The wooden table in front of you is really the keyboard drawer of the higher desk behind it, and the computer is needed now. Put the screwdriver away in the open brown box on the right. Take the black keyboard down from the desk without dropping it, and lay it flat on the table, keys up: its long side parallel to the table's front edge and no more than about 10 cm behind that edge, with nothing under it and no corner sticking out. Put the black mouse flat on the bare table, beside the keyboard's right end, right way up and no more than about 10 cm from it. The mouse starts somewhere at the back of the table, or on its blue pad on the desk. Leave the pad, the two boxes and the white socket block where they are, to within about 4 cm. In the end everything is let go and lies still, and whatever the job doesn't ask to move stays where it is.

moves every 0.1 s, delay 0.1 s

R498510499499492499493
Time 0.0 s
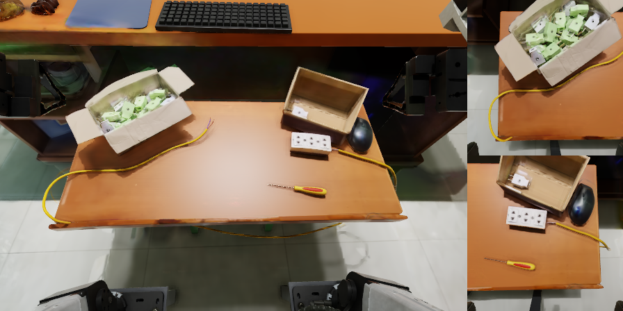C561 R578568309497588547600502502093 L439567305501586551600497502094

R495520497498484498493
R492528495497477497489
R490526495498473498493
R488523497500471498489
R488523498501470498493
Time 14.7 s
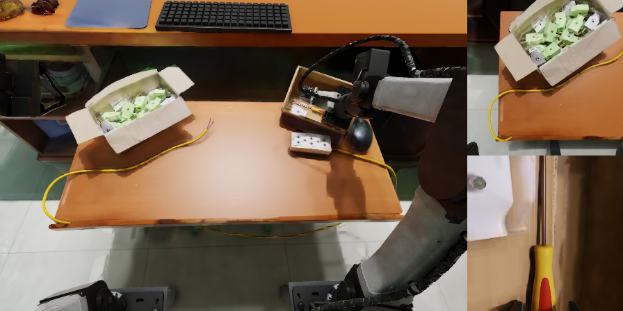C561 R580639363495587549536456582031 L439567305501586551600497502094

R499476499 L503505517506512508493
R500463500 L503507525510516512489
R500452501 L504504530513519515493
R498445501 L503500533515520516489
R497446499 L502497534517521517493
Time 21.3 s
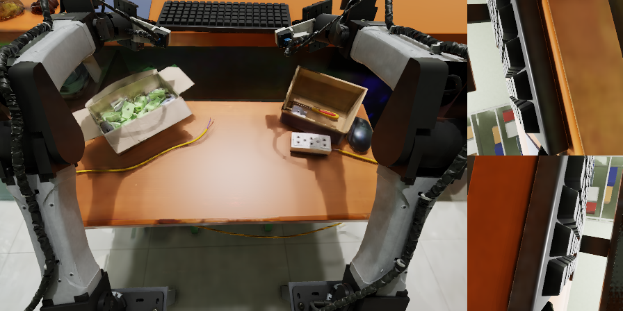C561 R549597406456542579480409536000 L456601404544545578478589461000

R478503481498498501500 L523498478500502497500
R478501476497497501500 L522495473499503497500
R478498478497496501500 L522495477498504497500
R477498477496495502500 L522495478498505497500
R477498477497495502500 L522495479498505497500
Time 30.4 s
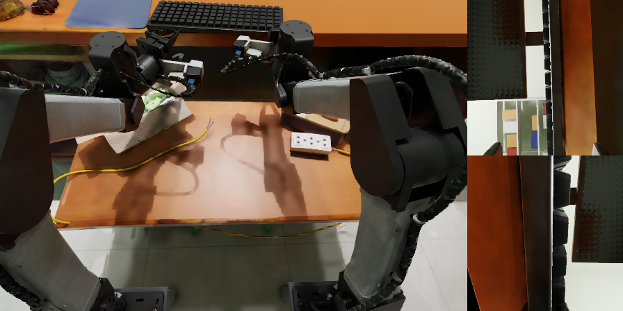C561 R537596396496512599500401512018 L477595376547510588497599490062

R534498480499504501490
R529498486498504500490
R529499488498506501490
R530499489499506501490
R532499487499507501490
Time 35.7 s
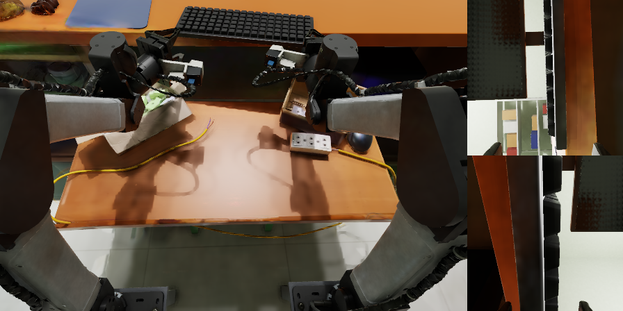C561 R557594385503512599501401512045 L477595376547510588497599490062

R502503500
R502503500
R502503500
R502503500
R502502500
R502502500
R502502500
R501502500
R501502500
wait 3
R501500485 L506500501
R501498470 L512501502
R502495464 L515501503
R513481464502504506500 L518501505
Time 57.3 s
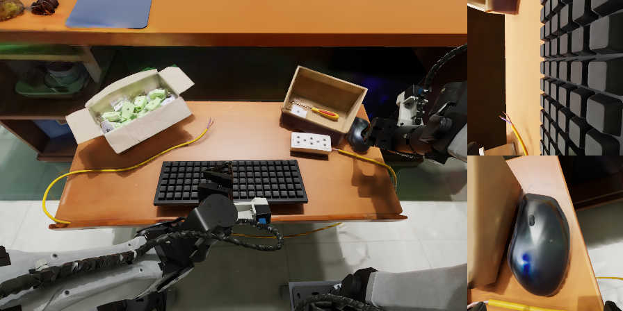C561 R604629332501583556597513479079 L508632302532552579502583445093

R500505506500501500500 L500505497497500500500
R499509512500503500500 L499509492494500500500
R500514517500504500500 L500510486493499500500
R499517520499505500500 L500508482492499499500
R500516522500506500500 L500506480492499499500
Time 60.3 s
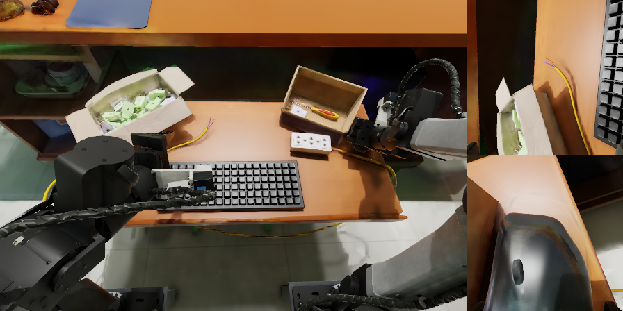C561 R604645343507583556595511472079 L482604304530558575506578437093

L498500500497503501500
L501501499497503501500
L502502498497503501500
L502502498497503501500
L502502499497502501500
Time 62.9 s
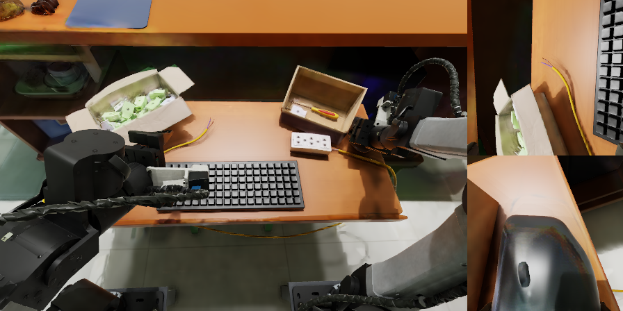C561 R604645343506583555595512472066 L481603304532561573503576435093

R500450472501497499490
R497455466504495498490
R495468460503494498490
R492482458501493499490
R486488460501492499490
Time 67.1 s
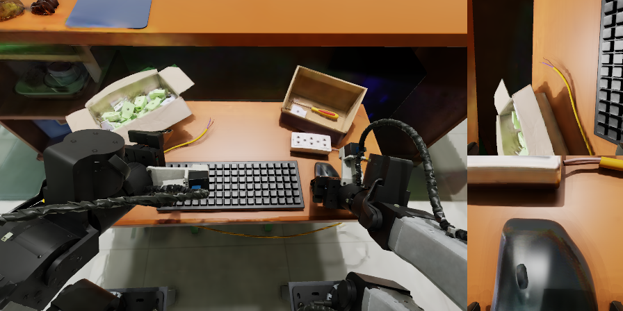C561 R574645305493582557599512495087 L481603304532560573503576435093

R500458487
R500446491
R500438494
R499437490
R498456491
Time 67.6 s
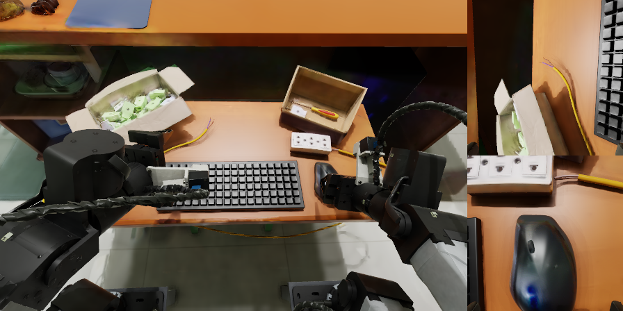C561 R575626300495582557599511493087 L481603304532560573503576435093

R496475494499497501500
R495491497499497502500
R496492501501497501500
R497488507504497501500
R498487509505497500500
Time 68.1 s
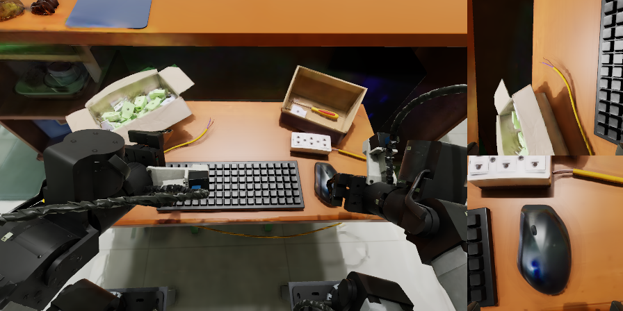C561 R575623296495585552599511492087 L481603304532560573503576435093

R498486510506497500500
R498488509505498500500
R498492507504498500500
R499495505503499500500
R500497504
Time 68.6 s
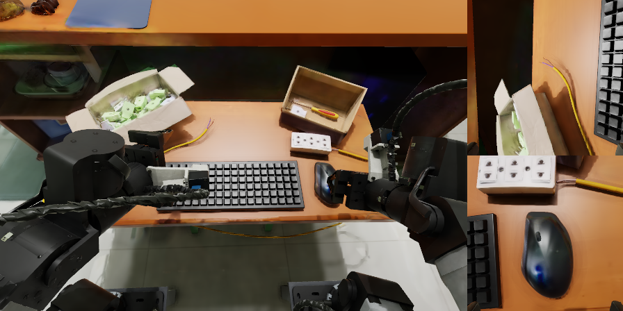C561 R574621298493583555599512494087 L481603304532560573503576435093

R501497503
R501498502
hold
hold
hold
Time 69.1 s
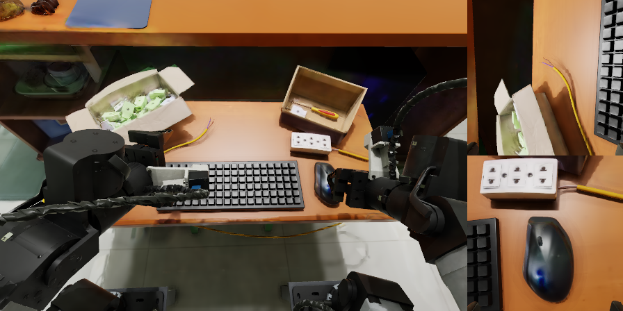C561 R574620299493582556599512495087 L481603304532560573503576435093

hold
hold
hold
hold
hold
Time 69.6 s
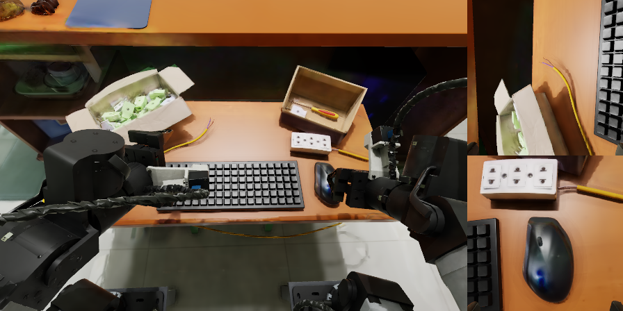C561 R574620299493582556599512495087 L481603304532560573503576435093

hold
hold
hold
hold
hold
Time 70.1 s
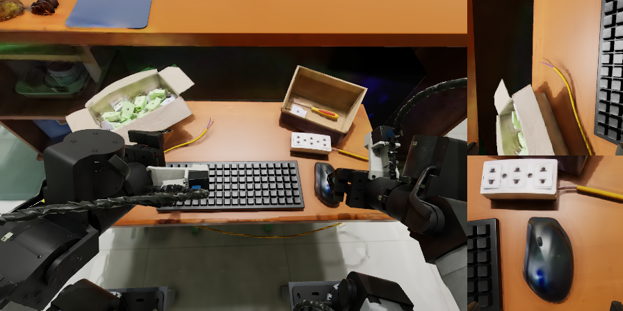C561 R574620299493582556599511495087 L481603304532560573503576435093

hold
hold
hold
hold
hold
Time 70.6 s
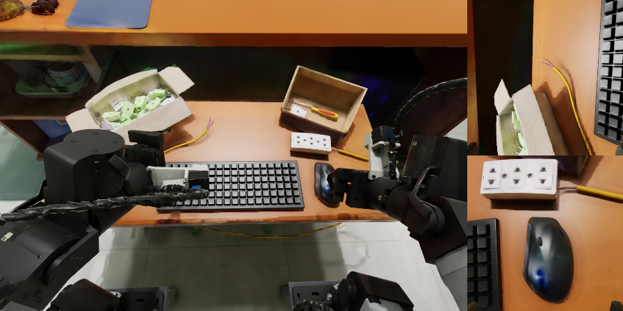C561 R574620299493582556599511495087 L481603304532560573503576435093

done
